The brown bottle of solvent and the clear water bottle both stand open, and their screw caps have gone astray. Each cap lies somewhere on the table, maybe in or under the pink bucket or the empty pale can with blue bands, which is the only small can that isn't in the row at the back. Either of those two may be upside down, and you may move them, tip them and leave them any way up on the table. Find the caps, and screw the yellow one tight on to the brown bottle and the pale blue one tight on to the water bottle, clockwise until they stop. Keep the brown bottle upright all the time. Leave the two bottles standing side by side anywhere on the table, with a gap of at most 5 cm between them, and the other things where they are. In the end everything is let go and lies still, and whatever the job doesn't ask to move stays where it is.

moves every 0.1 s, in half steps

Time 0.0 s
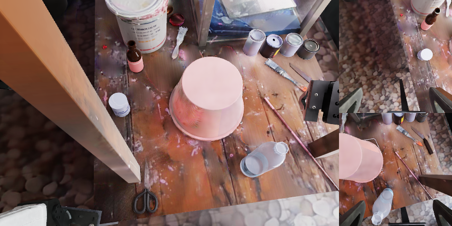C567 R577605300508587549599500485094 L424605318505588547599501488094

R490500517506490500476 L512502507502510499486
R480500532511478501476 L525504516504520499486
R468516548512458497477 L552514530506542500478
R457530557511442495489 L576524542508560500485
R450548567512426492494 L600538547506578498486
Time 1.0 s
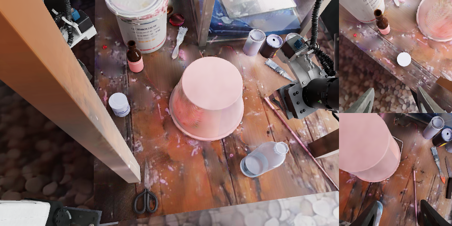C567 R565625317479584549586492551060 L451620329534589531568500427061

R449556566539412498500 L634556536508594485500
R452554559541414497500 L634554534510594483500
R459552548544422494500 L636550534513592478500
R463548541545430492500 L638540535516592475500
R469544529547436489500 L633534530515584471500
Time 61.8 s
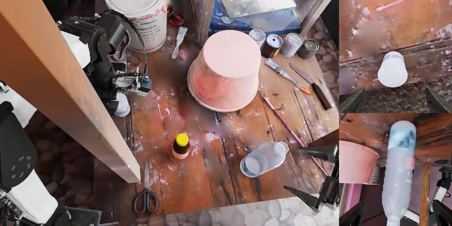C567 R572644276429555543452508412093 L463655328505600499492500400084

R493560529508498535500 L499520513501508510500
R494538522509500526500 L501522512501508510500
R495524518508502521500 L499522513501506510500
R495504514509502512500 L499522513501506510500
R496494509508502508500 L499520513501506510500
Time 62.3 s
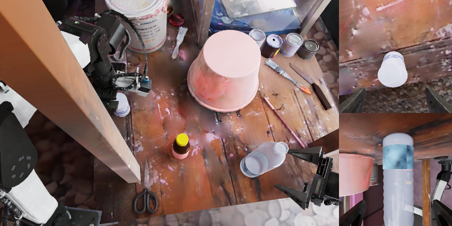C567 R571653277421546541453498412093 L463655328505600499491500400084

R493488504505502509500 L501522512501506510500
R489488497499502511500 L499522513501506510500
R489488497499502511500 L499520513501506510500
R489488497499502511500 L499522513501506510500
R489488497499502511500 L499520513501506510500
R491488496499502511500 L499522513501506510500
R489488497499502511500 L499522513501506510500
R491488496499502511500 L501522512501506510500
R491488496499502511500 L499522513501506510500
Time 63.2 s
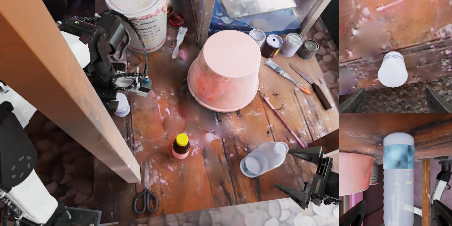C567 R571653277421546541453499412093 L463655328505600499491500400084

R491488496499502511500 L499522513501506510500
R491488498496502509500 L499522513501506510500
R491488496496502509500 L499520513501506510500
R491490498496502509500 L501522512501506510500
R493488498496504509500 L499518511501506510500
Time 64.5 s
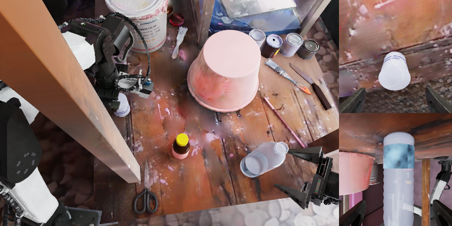C567 R571653277421546541453499412093 L463657329501600499488499401084

R491490498496502509500 L499504504
R491488498496502509500
R493488498496504509500
R493488498496504509500
R493490498496504509500
R491490498496502509500 L503506510504500499500
R491488498496502509500 L507510519508500498500
R491488498496502509500 L508522523510500497500
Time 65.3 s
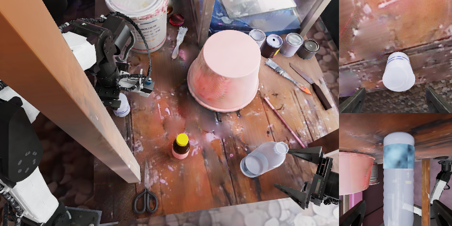C567 R571653277421546541453499412093 L464658331502600502488502401084

R493488498498504509500 L506536521508500498500
R493488498496504509500 L501552510
R493490498496504509500 L496568499
R491490498496502509500 L494568493
R491488498498502509500 L492560494497500503500
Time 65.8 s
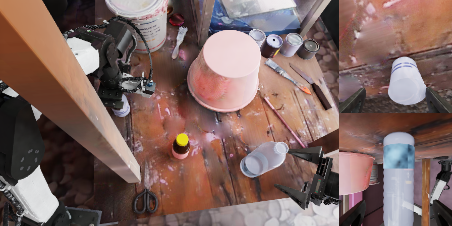C567 R571653277421546541453499412093 L464663333503600505488505401084

R491488498498502509500 L491564490495500504485
R493490498496504509500 L491568488493500504485
R493490498496504509500 L491568490493500504480
R491490498496502509500 L493566498495500504488
R491488498498502509500 L490566492493500504482
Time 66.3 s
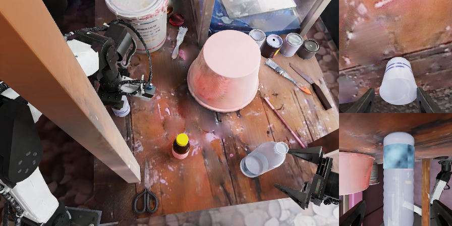C567 R571653277421546541453499412093 L464663330502600502487502401056

R491488498496502509500 L489564491491500505488
R493488498496504509500 L490564494493500504460
R493488498498504509500 L494562500495500504464
R493490498496504509500 L494562502497500503468
R491490498496502509500 L492562500495498504486
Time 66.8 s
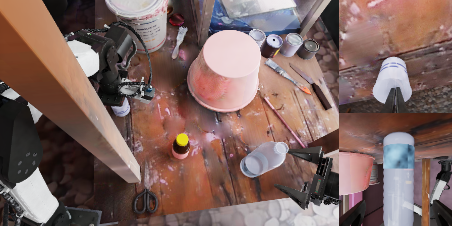C567 R571653277421546541453499412093 L464663329501600500486500401001

R491488498498502509500 L487556491491498506500
R491488498498502509500 L480546481486498508500
R493488498496504509500 L483532476484498509500
R493488498496504509500 L482516474484498509500
R491488498496502509500 L484500478486498508500
R491488498496502509500 L482484478486498508500
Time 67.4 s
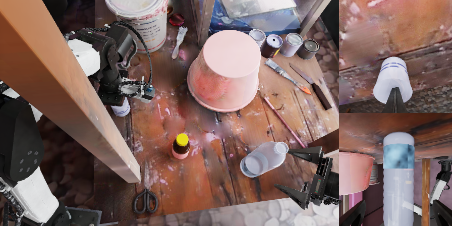C567 R571653277421546541453499412093 L463663329500600499486499401000

R491488498496502509500 L481474493487498506500
R493488498498504509500 L481468507491498505500
R493488498498504509500 L480480534491496505500
R493488498498504509500 L472498551489494505500
R491488498498502509500 L468516567488492503500
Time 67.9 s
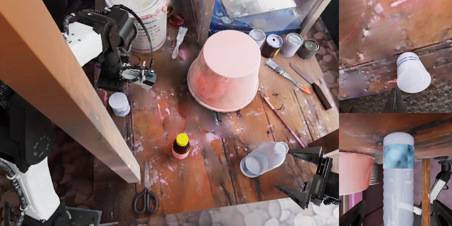C567 R571653277421546541453499412093 L464659337500600500486500401000

R491488498498502509500 L466526567488492503500
R491488498498502509500 L472532557494494502500
R493488498496502509500 L480536549498496501500
R493488498496504509500 L489538534504498499500
R493490498498502509500 L495540536510498497500
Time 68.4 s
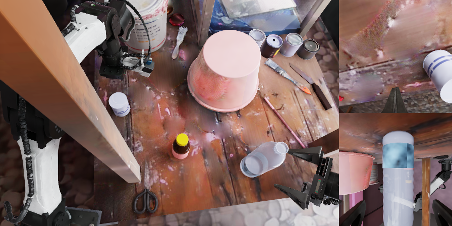C567 R571653277421545542453499412093 L462666352500600501489501401000

R493490498498502507500 L493536527508498498500
R493492498498502507500 L488540509
R493492498498502507500 L484538496
R493492498498502507500 L483534490494496502500
R495492497498502507500 L484522494494496502500
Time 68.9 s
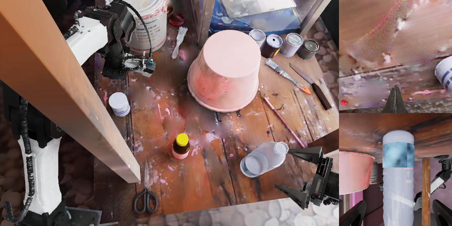C567 R571653277421545542453499412093 L463669354501600505489505401000

R495492497498502507500 L484518494494496502500
R493492498498502507500 L481518482490496503500
R493492498498502507500 L477516475486496504500
R493492498498502507500 L477516475486496504500
R495492497498502507500 L479516475486496504500
R495492497498502507500 L479516477486496504500
R493492498498502507500 L479516477486496504500
R495494497498502507500 L479514477486496504500
R495494497498502507500 L479514477488496503500
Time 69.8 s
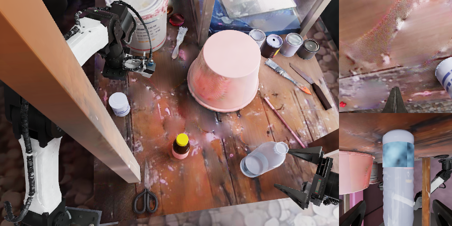C567 R571653277421544542453498412093 L463670354501600504489504401000

R495494497498502507500 L480512479488496503500
R495494497498502507500 L480512479488496503500
R495494497498502507500 L480512479488496503500
R495494497497502505500 L480512479488496503500
R498496499 L480512479488496503500
L480512481490496503500
L485512483492496502500
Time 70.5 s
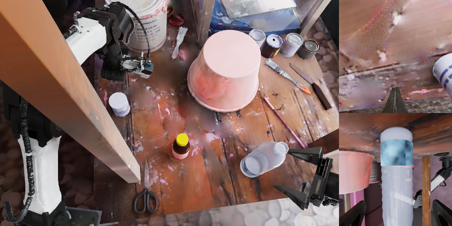C567 R570652277420543542452497412093 L461671353500600501490501401000

L492508488494498502500
L498502492
L500502494
L500502494
L498502494
L500502494
L500502494
L500502494
L498502494
L500502494
L500502494
L499502496
L495490481492500502540
L491478465486498504540
L492454456487498506540
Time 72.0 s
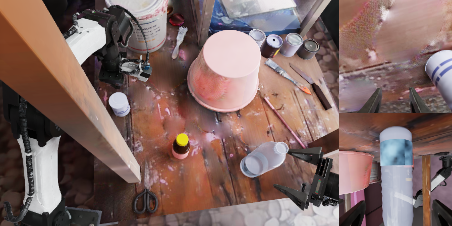C567 R570652277420543542452496412093 L459671349498600495490495401043

L496430455493496504540
L506414447505498503538
L516402438514498498519
L529418440525500493500
L546446454532504487500
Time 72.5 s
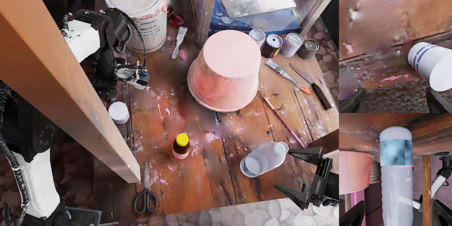C567 R570652277420543542452496412093 L459663336496600493490493401085

L543490476529504486500
L536516496525502487500
L529528515522500488500
L527528522520498488500
L527522524520498488500
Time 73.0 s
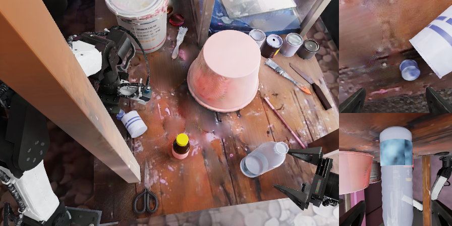C567 R570652277420543542452496412093 L460670331497600497487497401085

L526522520516498489500
L523514517512498491500
L522508513511498493500
L522502511509498494500
L521500507507498494500
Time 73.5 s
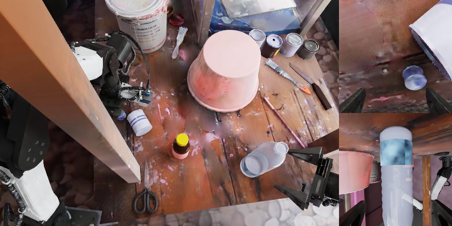C567 R570652277420543542452496412093 L461674331498600500487499401085

L516498500503498495500
L514498492499498496500
L514498492
L514498492
L514498492
L514498492
L512498492
L509496495
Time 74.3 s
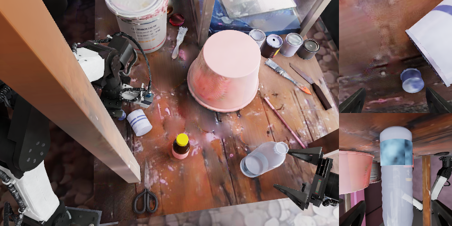C567 R570652277420543542452496412093 L461674330498600499487499401085

L508494500
L506494500
L507494502
L506494500
L506494500
L507494502
L507494502
L507494502
L507494502
L507494502
L507494502
L505494503
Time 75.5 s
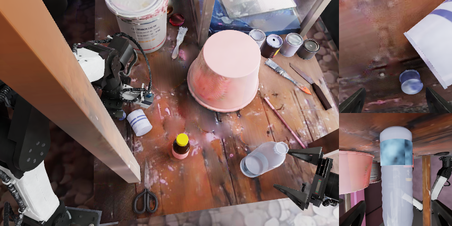C567 R570652277420543542452496412093 L462675330499600498488498401085

L505494503
L503494503
L501494504
L501494504
L501494504
L501494504
L501494504
L498488492499500502500
L492482479495500504500
L492466471493494504500
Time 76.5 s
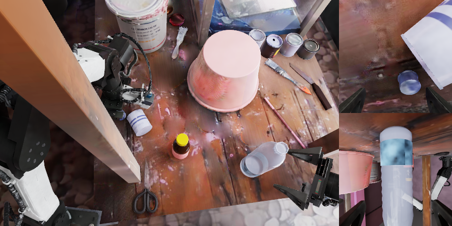C567 R570652277420543542452496412093 L462674329499600497488496401085

L488450464493486504500
L492438465497466503495
L496432470499448504495
L499440475501424504493
L501448481503404503500
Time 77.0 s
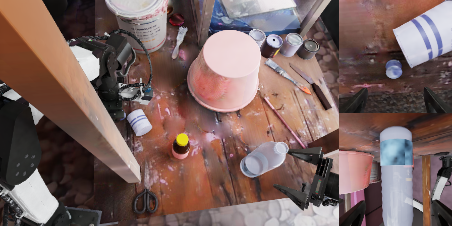C567 R570652277420543542452496412093 L461666323498600494515495401078

L501460487503390503493
L502466493505380503495
L502476499505376503493
L503480503505372503495
R501500504 L502482506505370503493
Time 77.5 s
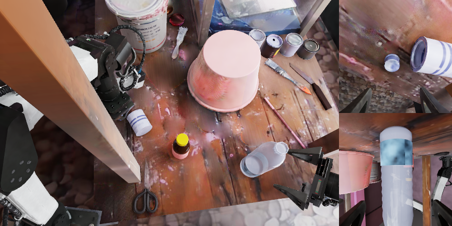C567 R570652277420543542452496412093 L461663322498600494576498435067

R500500508504502499500 L502482506505370503495
R500498515506502500500 L502482508505370503493
R498498523510504499500 L502482508507370502495
R493500527511502501500 L501484510507370502493
R485500527511502501500 L501484510507370502495
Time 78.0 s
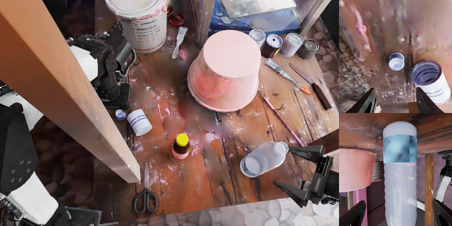C567 R569651279420541545450497413093 L461663322499600494600501507056

R479500529509500502500 L504486514509372502500
R479498529509500502500 L505488519511374501500
R479496531508502500500 L508494531514380498500
R480496532506502500500 L513502542519388495500
R480496532506502498500 L514514544519404493500
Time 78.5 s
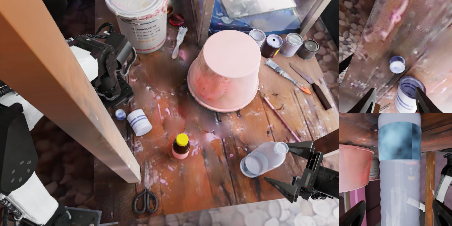C567 R564650281420540544451498413093 L462664323501600498570501571055

R480494534506502500500 L512524538517416493500
R480496532506502498500 L505536528512438497500
R480494532508502498500 L504544522510456497500
R481494530508502498500 L501550520508474500500
R485496529507502496500 L500556516506488500500
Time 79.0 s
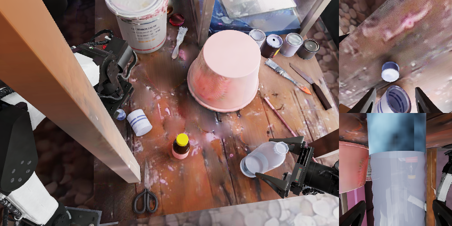C567 R559649283419538544451496413093 L463669325504600503544496590055

R490500525507502496500 L500554515505494503500
R496502522509502494500 L499556511
R499504519508502492500 L496548509501498504500
R500504516510500491500 L496538507
R501506512506500492500 L496528509499500504500
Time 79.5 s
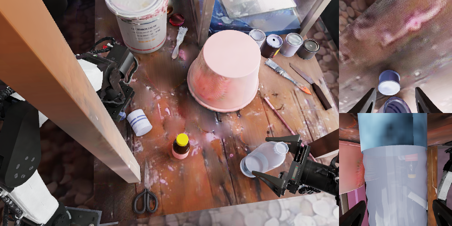C567 R557649284418537543451494413093 L463675325504600503543495590055

R500508506502500493500 L496524507
R500510506502500493500 L491522498496500507500
R500508506504500493500 L487518491494500508500
R502508508504500493500 L487518491494500508500
R502508508504500493500 L489518491494500508500
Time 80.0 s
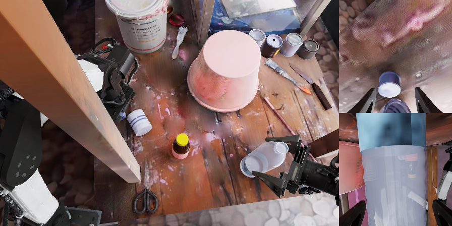C567 R557649284418537543451493413093 L463676325504600503543496590055

R502508508504500493500 L489518491494500508500
R502508508504498493500 L487518491494500508500
R502508508504498493500 L487518491494500508500
R502508508504500493500 L489518491494500508500
R503508510506500492500 L489518491494500508500
R503508510506500492500 L489518491494500508500
R503508510506498492500 L487518491494500508500
R503508510506498492500 L487518491494500508500
R503508510506500492500 L489516491494500508500
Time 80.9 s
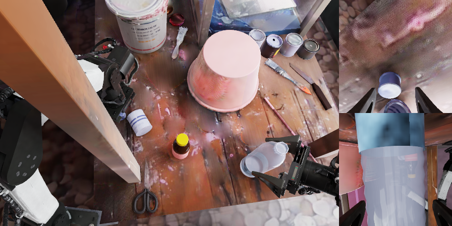C567 R557649284418537543451493413093 L463676325504600502543496590055

R503508510506500492500 L490514492493500506500
R503508510506500492500 L490514492493500506500
R503508510506500492500 L490514492495500505500
R503508510506498492500 L490512494495500505500
R503508510506498492500 L490512494495500505500
R503508510506500492500 L490512494495500505500
R503508510506500492500 L490512494495500505500
R503508510506500492500 L490512494495500505500
R503508510506498492500 L493510496497500505500
R503508510506500492500 L493506498
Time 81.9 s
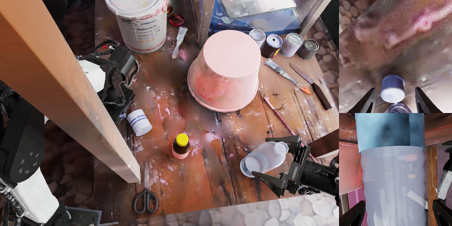C567 R557649284418537543451493413093 L463678324502600500543499590055

R503508510506500492500 L494502500
R503508510506500492500 L494502500
R503508510506498492500 L494502500
R503508510506498492500 L494502500
R501506510506498492500 L494502500
R501506510504500493500 L494502500
R503506510504500493483 L494502500501500504492
R503506510505500495483 L494502502501500504492
R503506510507500494479 L493500504501500504486
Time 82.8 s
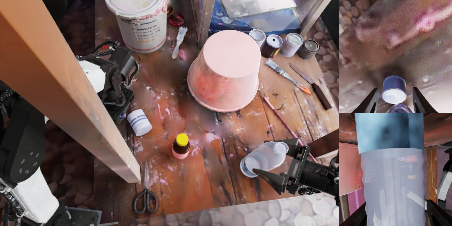C567 R557649284418538543451493413074 L462678323502600499543500590045

R503504510507500494487 L491500505503500503489
R503504510507500494481 L489500505502500501483
R503504510507500494488 L487500506502500501488
R503504510507500494460 L491498506502502501478
R503504510507500494460 L493498506502502501478
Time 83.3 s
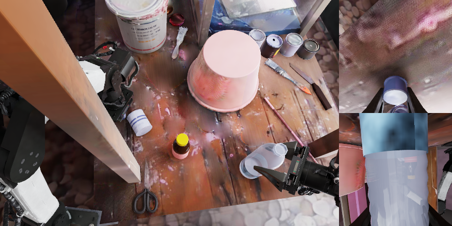C567 R557650284418538543451492413060 L462678323502600499543500590031

R503502510507500494460 L493498506502502501470
R503502510507500494460 L493498506502502501470
R502502506503500495490 L490498503503502503470
R501502502499498496490 L489496499501502504490
R499492498495498497490 L484486488495502505490
R498482494493498498490 L479476475489502507490
